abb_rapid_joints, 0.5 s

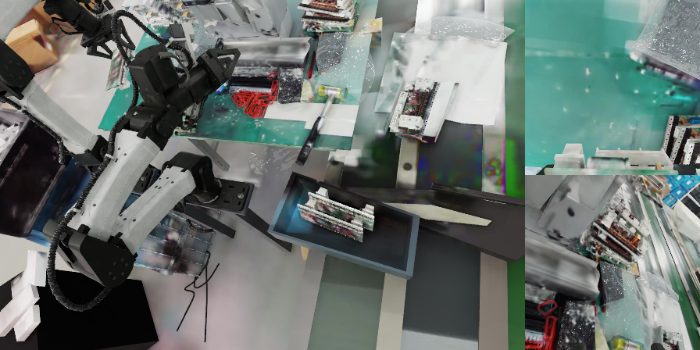R joints -5 27 23 -14 14 -36, 255 -217 209, 89 -32 -32, -6 -78 62, 38. L joints 12 101 91 -78 8 -5, 332 197 165, 8 -13 -99, 27 -95 15, 77. Camera -169 -576 668, 31 39 -87, 26 -91 -32
T_ROB_R: MoveAbsJ [-4.6,27.5,22.6,-14.1,13.9,-36.0], vmax, fine, tool0;
T_ROB_R: g_MoveTo 37.5;
T_ROB_L: MoveAbsJ [11.7,100.6,91.5,-77.6,8.5,-4.9], vmax, fine, tool0;
T_ROB_L: g_MoveTo 77.3;

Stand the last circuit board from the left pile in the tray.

T_ROB_R: MoveAbsJ [5.1,23.6,17.9,-6.1,8.9,-54.8], vmax, fine, tool0;
T_ROB_R: g_MoveTo 38.4;
T_ROB_L: MoveAbsJ [6.8,101.1,96.2,-82.5,13.0,12.3], vmax, fine, tool0;
T_ROB_L: g_MoveTo 35.6;
